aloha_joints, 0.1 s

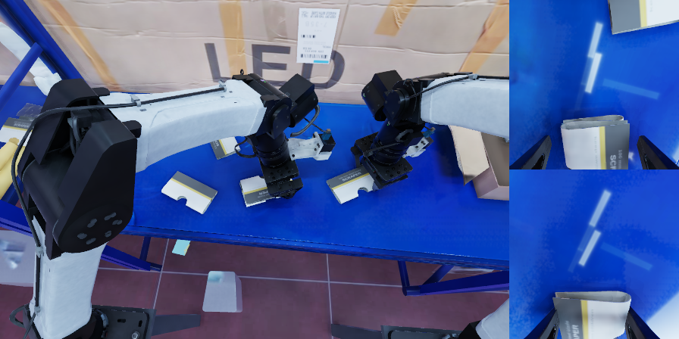R joints 15 114 74 -52 0 79, 335 -219 14, -3 -1 -100, -90 -44 3, 61. L joints -43 129 100 -54 11 30, 313 -26 28, -4 -23 -97, -96 -27 11, 85. Camera 49 2 559, 47 6 -88, 6 -100 -3
[-0.747, 2.252, 1.744, -0.942, 0.197, 0.519, 0.90, 0.266, 1.993, 1.299, -0.911, 0.008, 1.380, 0.64]

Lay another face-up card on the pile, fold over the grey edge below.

[-0.742, 2.224, 1.787, -1.020, 0.192, 0.518, 0.90, 0.266, 2.007, 1.283, -0.882, 0.008, 1.380, 0.48]
